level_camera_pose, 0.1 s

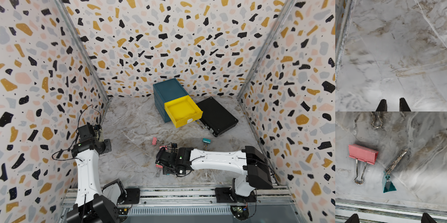R 19 766 235, -16 97 18, 99 15 3, 62. L -349 714 335, -12 89 44, 96 0 27, 12. Camera 877, 0 77 64, 100 1 0
R505692309484597518599515503062 L413678334488589544596500527012

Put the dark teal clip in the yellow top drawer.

R504692308485597517599515505062 L413678334488589544596500527010
